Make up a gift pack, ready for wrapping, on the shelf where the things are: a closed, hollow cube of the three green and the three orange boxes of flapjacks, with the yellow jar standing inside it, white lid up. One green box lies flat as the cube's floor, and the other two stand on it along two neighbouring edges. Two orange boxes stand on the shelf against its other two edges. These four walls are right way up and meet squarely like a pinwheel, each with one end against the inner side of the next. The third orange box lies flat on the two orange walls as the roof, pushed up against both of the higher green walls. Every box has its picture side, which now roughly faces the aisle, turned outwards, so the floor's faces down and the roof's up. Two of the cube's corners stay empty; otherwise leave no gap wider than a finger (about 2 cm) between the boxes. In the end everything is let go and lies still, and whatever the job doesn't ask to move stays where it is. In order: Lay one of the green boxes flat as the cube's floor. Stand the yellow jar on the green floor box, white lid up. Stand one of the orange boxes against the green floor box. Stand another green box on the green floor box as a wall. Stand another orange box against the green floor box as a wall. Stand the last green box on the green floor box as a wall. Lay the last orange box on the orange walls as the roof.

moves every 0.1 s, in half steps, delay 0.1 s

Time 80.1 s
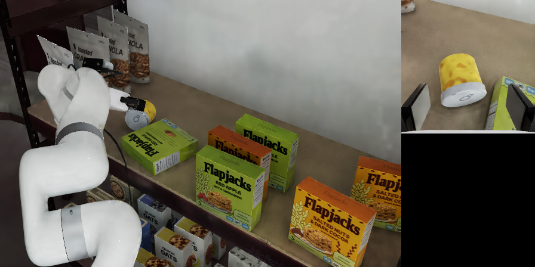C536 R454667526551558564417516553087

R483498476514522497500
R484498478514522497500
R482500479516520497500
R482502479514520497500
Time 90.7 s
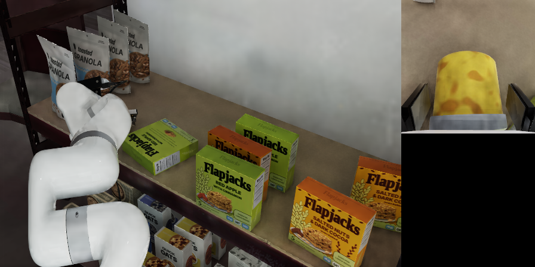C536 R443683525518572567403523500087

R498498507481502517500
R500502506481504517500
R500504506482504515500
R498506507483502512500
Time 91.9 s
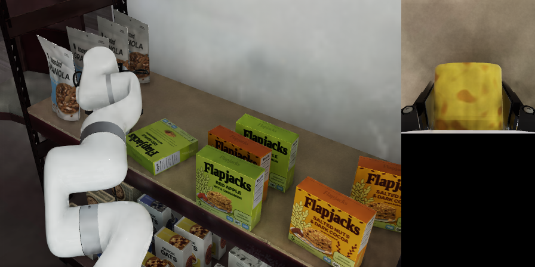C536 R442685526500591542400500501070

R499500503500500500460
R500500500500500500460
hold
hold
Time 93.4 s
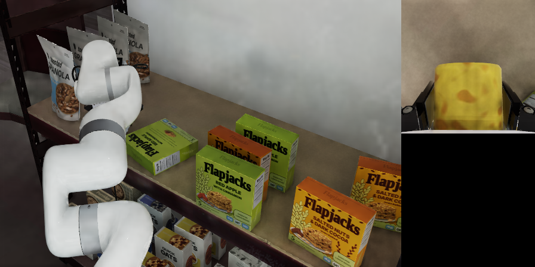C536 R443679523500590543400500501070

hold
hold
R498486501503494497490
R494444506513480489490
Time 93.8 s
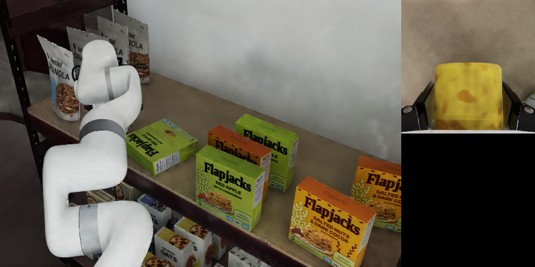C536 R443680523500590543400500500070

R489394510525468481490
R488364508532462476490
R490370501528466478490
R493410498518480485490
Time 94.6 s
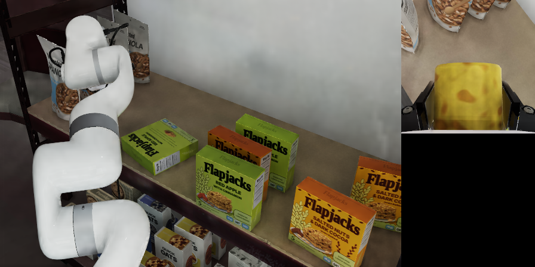C536 R440652525501578562407523472070

hold
hold
R502500499499498496490
R511506496497494486490
R521516493495486472490
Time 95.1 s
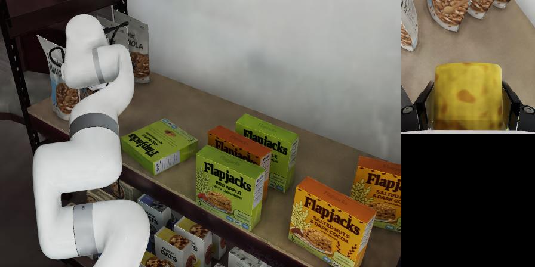C536 R441652525503579562408527471070

R528524484490480459490
R537522479487476450490
R544520474482470443490
R550516472478468438490
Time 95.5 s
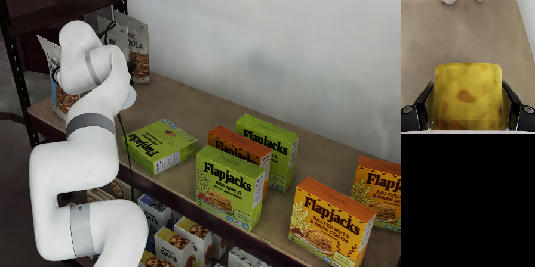C536 R448657522519580557427551454070

R553512469475468434490
R553506469471466434490
R552498467470468436490
R549492470469472441490
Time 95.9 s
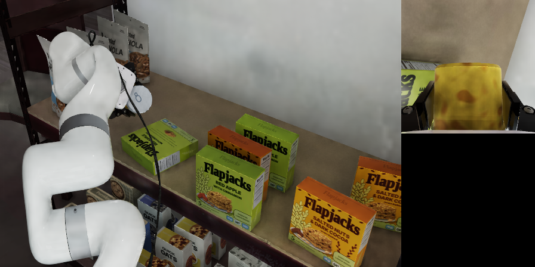C536 R462659515548573550479564426070

R543488470468474445490
R536486477473478452490
R529484479477484459490
R522486484481490470490
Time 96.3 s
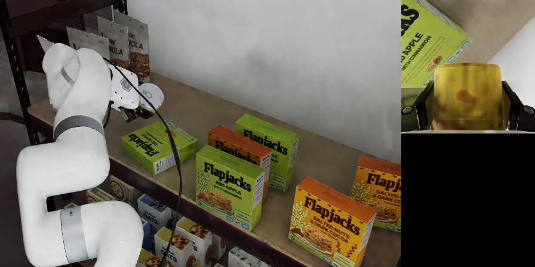C536 R470656510565561545514548414070

R511492490488494485490
R505496496496498495490
R501498497
hold
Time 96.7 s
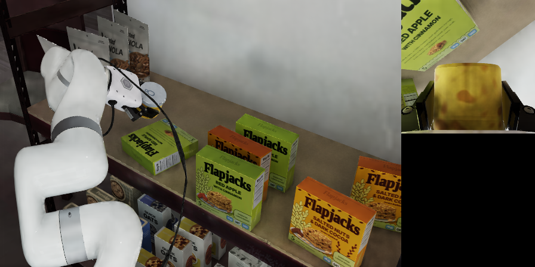C536 R472655509568559544519543412070

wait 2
R523520492487502486490
R567560475458506457490
R590590460435512440490
R569578468446510453490
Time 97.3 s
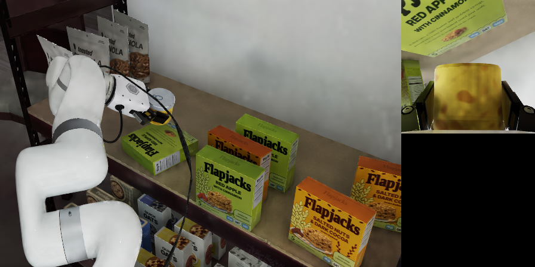C536 R484663503584547525523511403070

R526540489476504481490
R505508496
hold
hold
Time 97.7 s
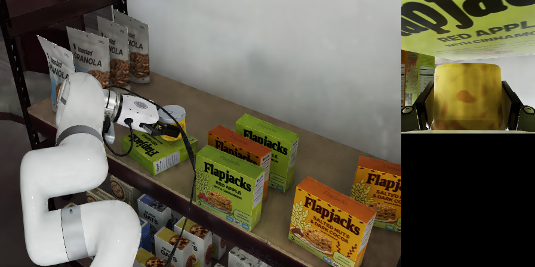C536 R487668502589542519522500402070

hold
R498508501
R497516499
R497518499
R498514501
R498508501
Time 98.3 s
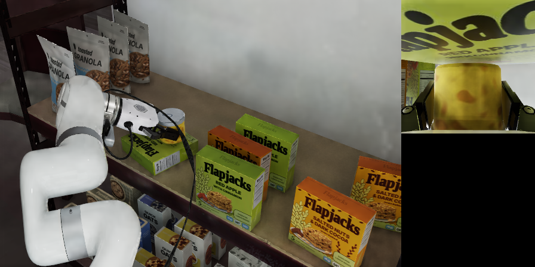C536 R487670502589542519521499402070

R500508500
R500506500500500500520
R500502500500500500520
R500500500500500500517
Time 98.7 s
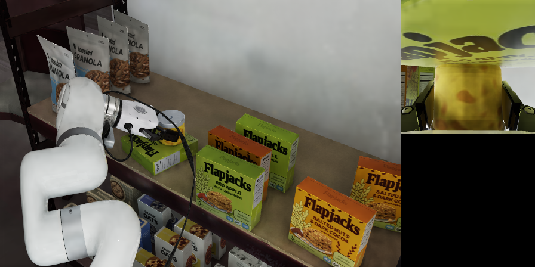C536 R487671502589542519521500402082

R500500500500500500506
hold
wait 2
R490496497
R480492496
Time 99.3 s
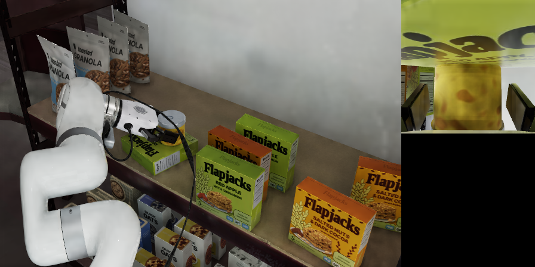C536 R486671501589542519521499402088

R475488496
R475490496
R475490496
R475490496
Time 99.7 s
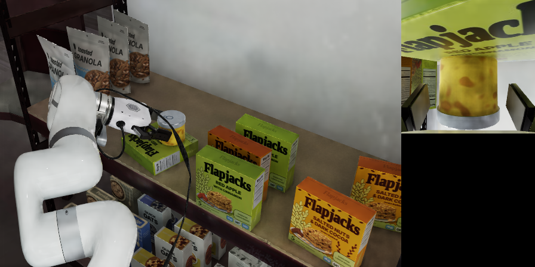C536 R482669500589542519521500402088

R475492496
R475492496
R477490495
R478486497
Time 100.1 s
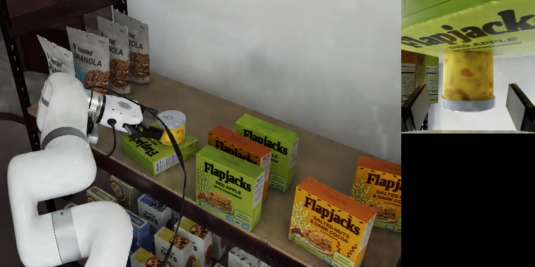C536 R476666499589542519521500402088

R485482499
R489480499
R496476499
R496474501
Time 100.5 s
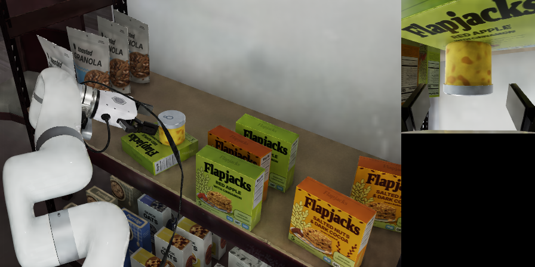C536 R474662499589542519521499402088

R498474501
R498476501
R500476500
R501476502
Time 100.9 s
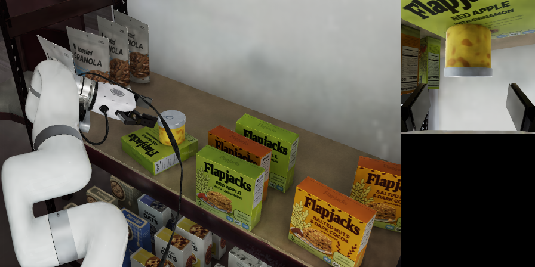C536 R474656499589542519522499402088

R499486503
hold
hold
hold
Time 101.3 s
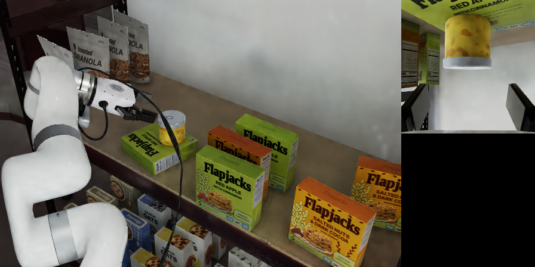C536 R474654499589542519522500402088

hold
R558482467504516505500
R676440391512550515500
R750404317519574519500
R651428374517546511500
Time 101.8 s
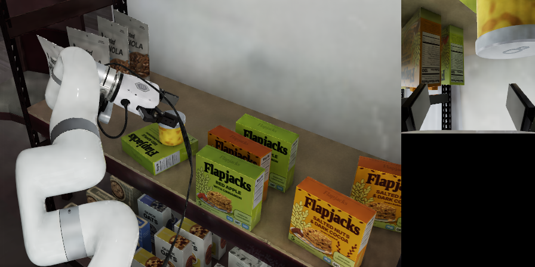C536 R497648484588548499497504400088

R579456416511526507500
R537488455501514504500
R521488480
hold
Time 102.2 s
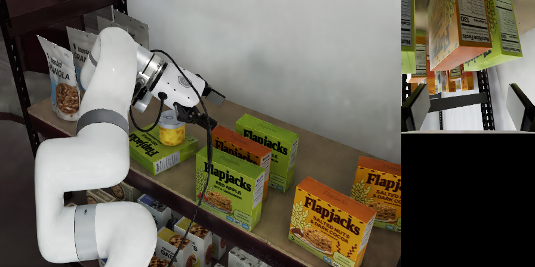C536 R514640468584552486478510403088

hold
hold
R515502488501504502500
R556508460501516508500
R604512420501530515500
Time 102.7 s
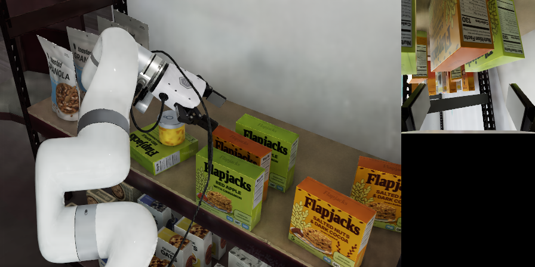C536 R519641465582554482473509404088

R632514387500540519500
R634516361501544521500
R622516350503546520500
R598510356504542518500
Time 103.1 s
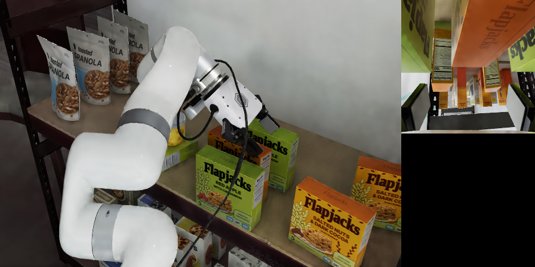C536 R546646438563566459444503417088

R570508383505532515500
R538504426503520509500
R513500470501508504500
R501500496
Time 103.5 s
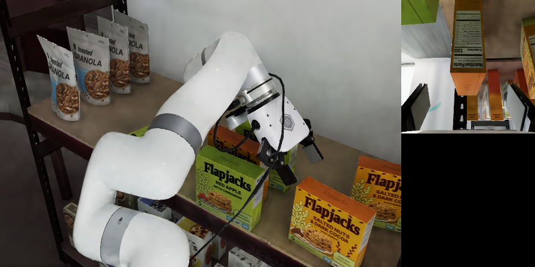C536 R555647421551571451431500427088

hold
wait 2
R506508494
R511514490
R512516485
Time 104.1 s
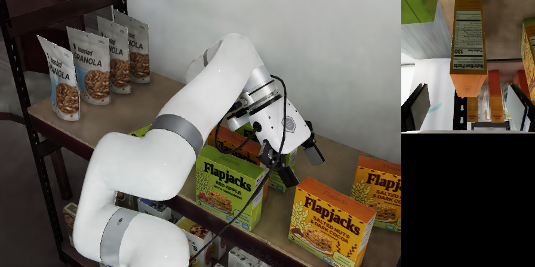C536 R556649421551571451431499427088

R512516485
R512518485
R512518485
R512516485
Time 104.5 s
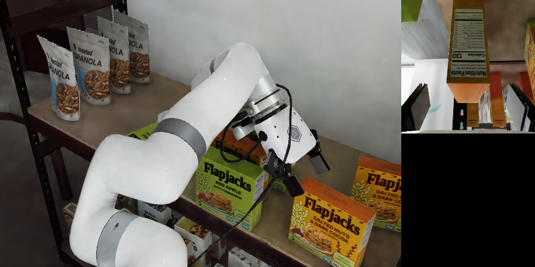C536 R558652418551571451431499427088

R512516485
R507510491
R507508491
R509510490
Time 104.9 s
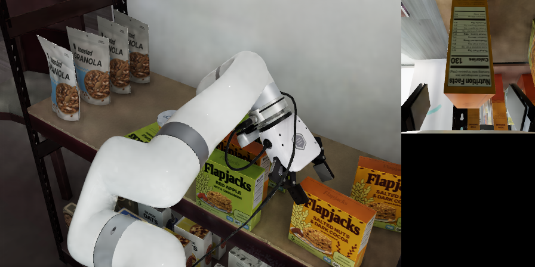C536 R561655416551571451431499427088

R507512491
R506510492
R507510491
R506508492
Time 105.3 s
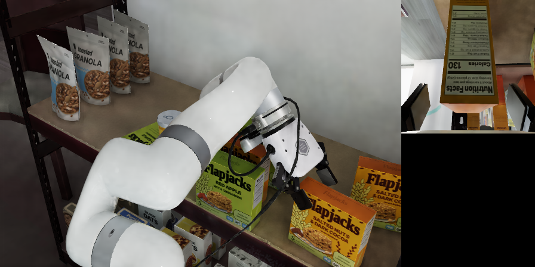C536 R562657415551571451431499427088

R504506494
R505506496
R503504497500500500460
R501500497500500500460
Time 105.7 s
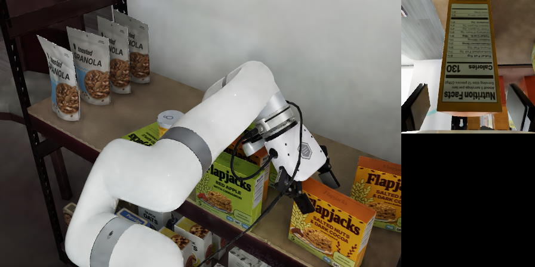C536 R563659414551571451431499427083

R500498500500500500460
R500500500500500500460
R500500500500500500460
R500500500500500500460
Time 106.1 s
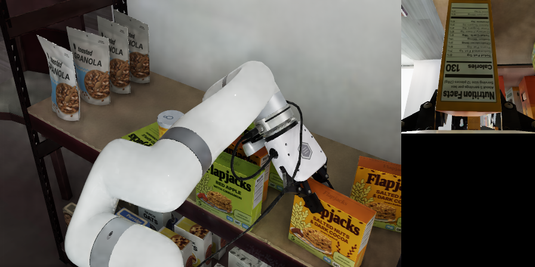C536 R563658414551571451431499427042

R500500500500500500460
R500502500500500500460
R500502500500500500460
R500490500
R500480500
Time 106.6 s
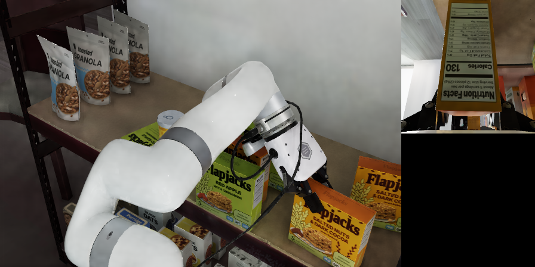C536 R563658413551571451431499427040

R501474502
R501474502
R501484502
R501494502
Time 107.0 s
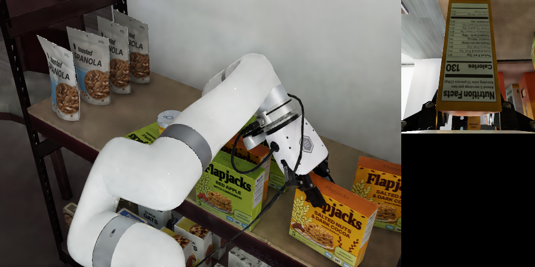C536 R563654413551571451431499427040

hold
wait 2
R500498500501502497490
R498498501506504498490
R499498503509506497490
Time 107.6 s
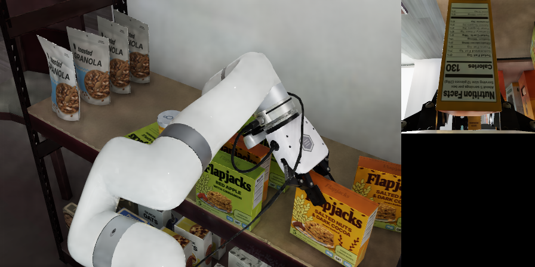C536 R563654414550571452430500428040

R499494503515512495490
R497492503521516493490
R498490505525518492490
R496488506527520493490
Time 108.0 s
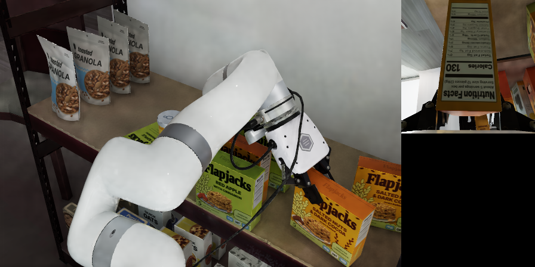C536 R562653415549576457423514437040

R496484506531524491490
R494482508535528490490
R493480511537530491490
R493478511540532493490
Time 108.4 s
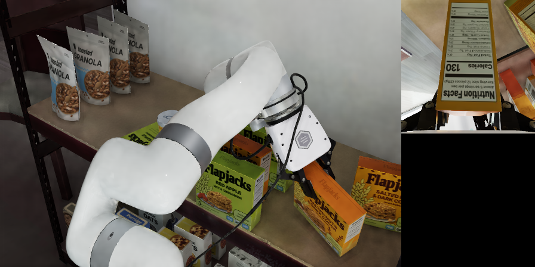C536 R561651417546582467414532460040

R493474511542534492490
R491468511542536492490
R490466514544540493490
R489464517546542497490
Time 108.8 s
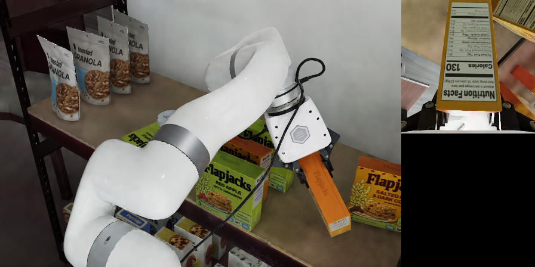C536 R559646421543589482410543498040

R488460515546542497490
R488454515546542499490
R486452513547542501490
R488448515547544501490
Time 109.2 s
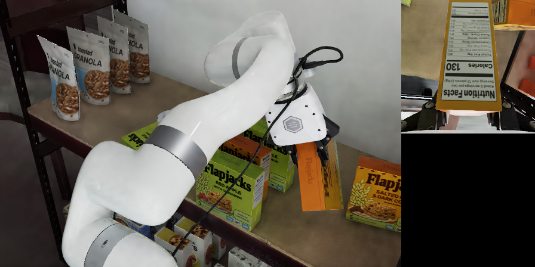C536 R556639424540592497415538536040

R484446514546542505490
R484444514547542507490
R485442512545542508490
R482442510543540508490
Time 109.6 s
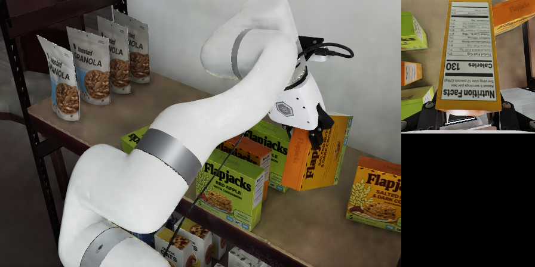C536 R552628428537591517432515572040

R482440510542538511490
R481440507540536512490
R483440506540534512490
R480442505536530513490
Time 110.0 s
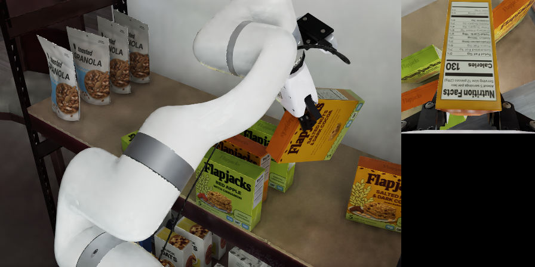C536 R548615431536586536459480589040

R482444502534528514490
R482448502532526514490
R483452500528524514490
R485456499525520512490
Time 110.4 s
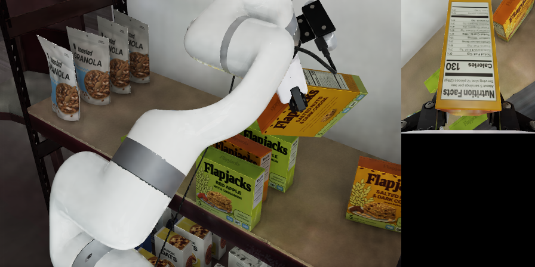C536 R544605432535580548480456588040

R487462500523516511490
R489466498518514509490
R490472497515512507490
R491480499510508505490
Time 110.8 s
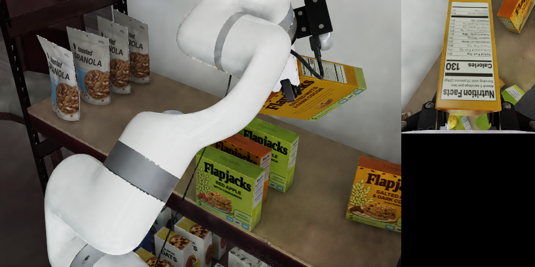C536 R542598432535576555493443582040

R496488499505504502490
R498494501
hold
hold
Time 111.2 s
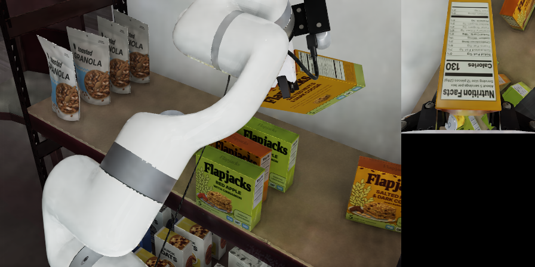C536 R541597432535575556495441581040

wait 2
R499510522502498506490
R492538581507494521490
R479578655512490540490
R462620710511486557490
R442650736508488571490
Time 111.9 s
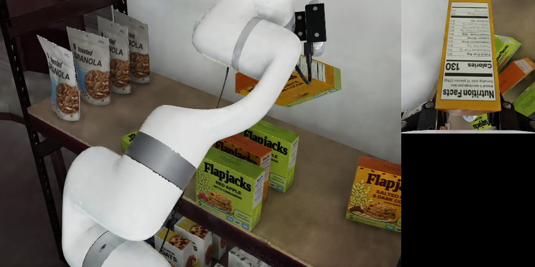C536 R535608460510574566507433574040

R422668734501492578490
R411674715497496577490
R411664677493500570490
R424636630489500555490
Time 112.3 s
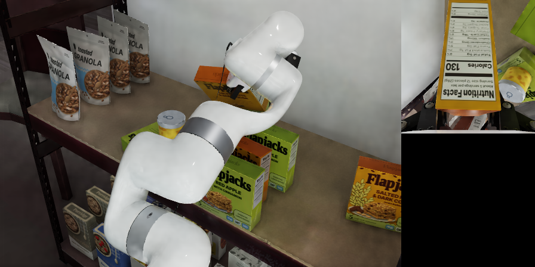C536 R516639504468567567541446574040

R452590576490500533490
R485540531496500512490
R498506507
R500494500
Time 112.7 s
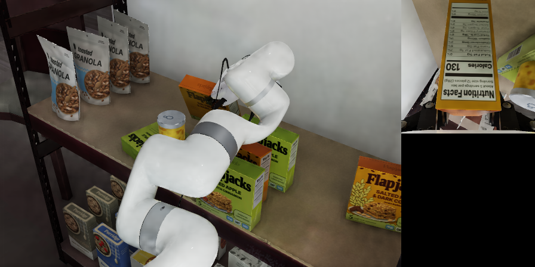C536 R510651513458564564548455576040

hold
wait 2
R496502493491508510490
R492506488483516519490
R492506488481516519490
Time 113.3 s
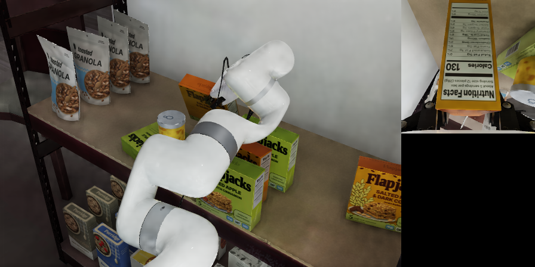C536 R510651513458565563554462575040

R491506486479516520490
R494506487481518519490
R494508487481518519490
R490508484479516518490
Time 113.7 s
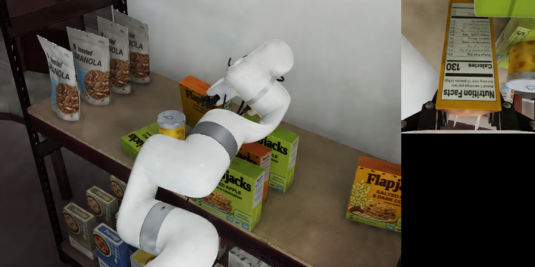C536 R508653510455568558570486570040

R493508486478516516490
R492512488487512511490
R490518489494506506490
R485514488
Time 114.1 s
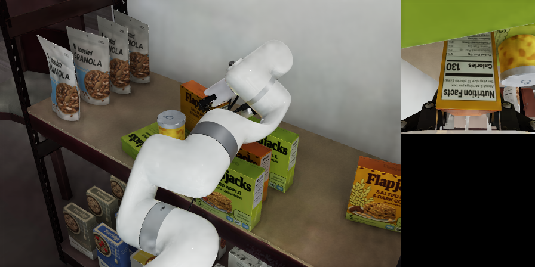C536 R506656507454570555576500565040

R489508491
R494508494
R497508497
R498504501500500500525
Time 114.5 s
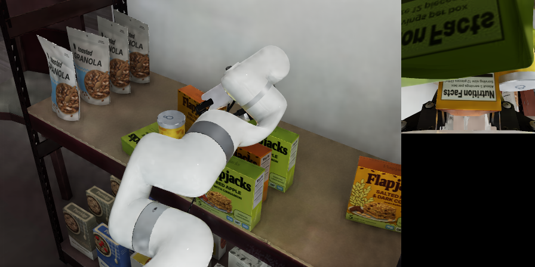C536 R505658506454570555576500564040

R498502501500500500525
R497500499500500500522
R497502499500500500507
hold
